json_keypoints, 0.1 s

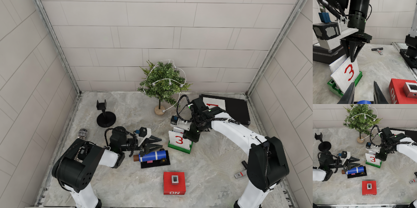R 333 -95 133, 14 35 -93, -94 35 -1, 9. L 273 33 171, 11 -99 -5, -99 -11 0, 30. Camera -129 54 922, 65 -1 -76, 0 -100 1
{"right": {"points": [316.1, -137.1, 243.7, 346.9, -100.1, 132.9, 319.6, -90.0, 132.5]}, "left": {"points": [260.8, 152.2, 175.9, 248.6, 30.3, 170.6, 298.4, 35.6, 170.4]}}

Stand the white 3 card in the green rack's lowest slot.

{"right": {"points": [314.2, -145.7, 239.3, 343.2, -100.2, 131.6, 324.4, -93.5, 131.2]}, "left": {"points": [260.6, 152.3, 175.8, 247.9, 30.4, 170.4, 298.7, 35.8, 170.3]}}
